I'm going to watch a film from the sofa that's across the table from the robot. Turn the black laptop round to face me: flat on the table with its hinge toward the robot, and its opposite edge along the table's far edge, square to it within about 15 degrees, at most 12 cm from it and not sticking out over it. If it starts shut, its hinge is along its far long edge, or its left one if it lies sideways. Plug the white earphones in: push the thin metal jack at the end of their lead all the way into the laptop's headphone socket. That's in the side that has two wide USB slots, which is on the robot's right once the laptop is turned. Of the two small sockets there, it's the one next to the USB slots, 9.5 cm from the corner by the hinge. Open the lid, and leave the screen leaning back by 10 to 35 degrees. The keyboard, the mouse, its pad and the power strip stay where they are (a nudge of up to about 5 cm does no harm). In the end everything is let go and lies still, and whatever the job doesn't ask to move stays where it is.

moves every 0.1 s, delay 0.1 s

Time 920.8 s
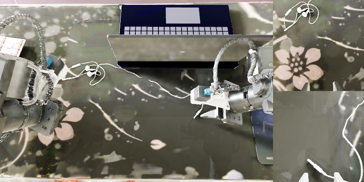C564 R537667320438578513504487599033 L450638308523586546590500455031

R493503497498498503500
R493503496498498503500
R493503496497498503500
R493503496497498503500
R493503496497498503500
R493503496497498503500
R493503496497498503500
R494503497498498502500
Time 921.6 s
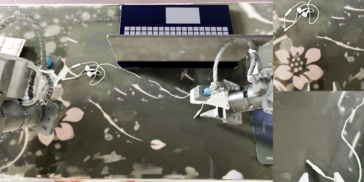C564 R537667319438577512504487599033 L450638308523586546590500456031

R495501498
R495502498
R496502498
R496502498
R496502498
R496502498
R496502498
R496502498
R496502498
R496501498
R497500499
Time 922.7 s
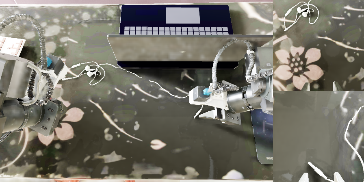C564 R536668319437577511503488599033 L450638308523586546590500456031

hold
hold
hold
R500504500497499500500
R500507500495498500500
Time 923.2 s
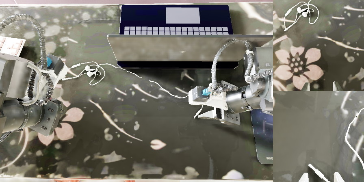C564 R535668319436576511502488599033 L450638308523586546590500456031

R500508499495498500500
R500508495494498500500
R500508492494498500500
R501507492494498500500
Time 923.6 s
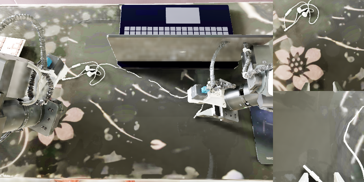C564 R535670321436576508500490600033 L450638308523586546590500456031

R501507491494499500500
R501507491495499500500
R502507490495500499500
R502507490495500499500
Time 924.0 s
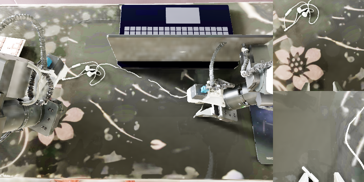C564 R535671321435576507499491600033 L450638308523586546590500456031

R503507490495500498500
R503507490495500498500
R503507490495500498500
R503507490495500498500
R503507490495500498500
R503507491495500498500
R504507491495500498500
R504506491495500498500
R504506491496500497500
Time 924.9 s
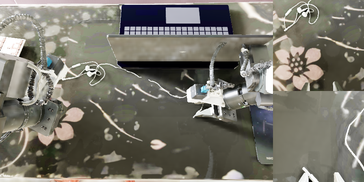C564 R534671321434575506499491600033 L450638308523586546590500456031

R504506491496501497500
R504506491495501497500
R506505490495501497493
R509503489496501497493
R508503489496501497500
R507503488495501497500
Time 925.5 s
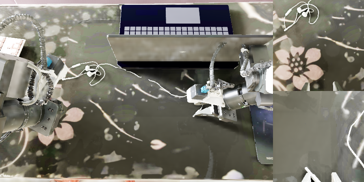C564 R534671321434575506498491600027 L450638308523586546590500456031

R507503489495501497500
R507503489495501497500
R507503490496501497500
R507503490496501497500
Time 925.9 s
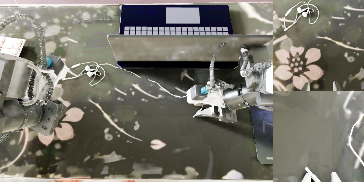C564 R534671321434575505498491600027 L450638308523586546590500456031

R507503491496501497500
R507503491496501497500
R507503491496501497500
R507503491496502497500
R507503491496502497500
R507503491495502497500
R507503491495502497500
R507503491496502497500
R507503491496502497500
R507499491495502497500
R507496492495502497500
R507497492496502497500
R507498494497502497500
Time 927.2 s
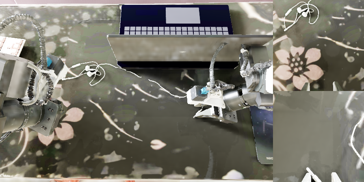C564 R534671320434575504497493600027 L450638308523586546590500456031

R507498495497502497500
R507498495498502497500
R507498495498502497500
R507498495498502497500
R507498495498502497500
R507498495498502497500
R506498496498501498500
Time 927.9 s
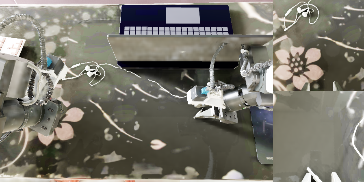C564 R535671319435576503498494600027 L450638308523586546590500456031

R504498497
R502499498
R501499499
hold
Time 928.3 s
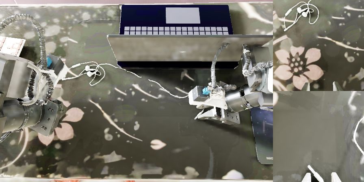C564 R536671318435576502499496600027 L450638308523586546590500456031

hold
R500498501
R500498501
R500498501
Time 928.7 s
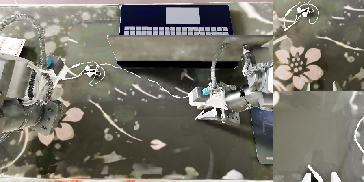C564 R536670318436576502498496600027 L450638308523586546590500456031

R500499502
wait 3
R502499502
R504499502
R504502501
R502505500
R500505499499500500494
R499505499499500500494
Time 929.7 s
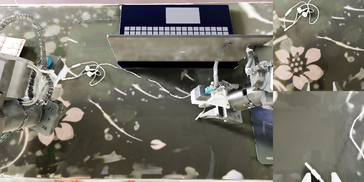C564 R537670319436576503499494600024 L450638308523586546590500456031

R499505499499500500491
R499505499499500500494
R499505499
R499505499
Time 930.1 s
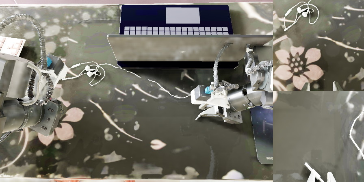C564 R537670319436576503499494600016 L450638308523586546590500456031

R499505499
R499505499
R500505499499500500494
R500504499499500500494
R500503499500500500495
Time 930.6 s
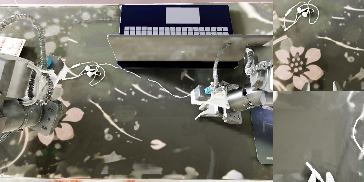C564 R537671319436576503499495600011 L450638308523586546590500456031

R500503500
R500503500
R500503499
R499503499
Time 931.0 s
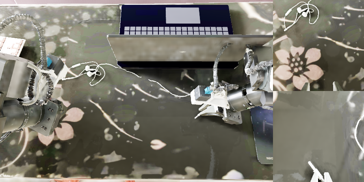C564 R537671319436576503499495600009 L450638308523586546590500456031

R499503499
R500503500500500500495
R500503500500500500495
R501503500500500499495
R502505499
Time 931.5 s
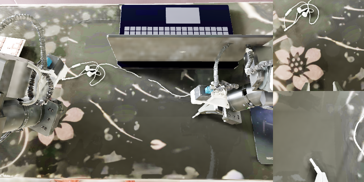C564 R537670319435576503499495600000 L450638308523586546590500456031

R502504499
R502504499
R501504499500500499504
R501504499
R501504499
R501504499
R501504499
R501504499
R501504499
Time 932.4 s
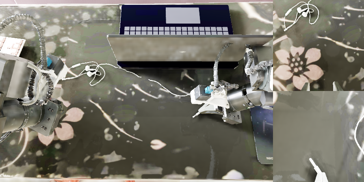C564 R537670319435576503499494600000 L450638308523586546590500456031

R501503498
R501503497
R501503497
R501503497
R501503497
R501503497
R500503497
R500503497
R500499497499500499514
R501496498499500499509
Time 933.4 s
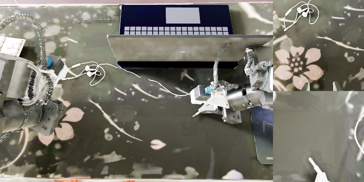C564 R537671319435576504499494600003 L450638308523586546590500456031

R499496496499500499523
R497496495499501499516
R497497496499501499510
R497499496
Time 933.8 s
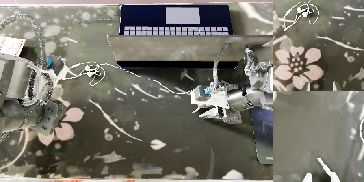C564 R537671319435576504499494600025 L450638308523586546590500456031

R497501497
R498503497
R498504497
R498505496
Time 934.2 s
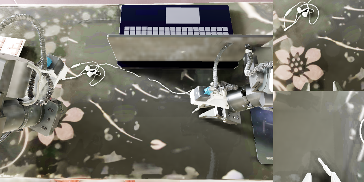C564 R536671319435576504499493600025 L450638308523586546590500456031

R499505496
R499505496
R499504495497500498500
R500504495497500498500
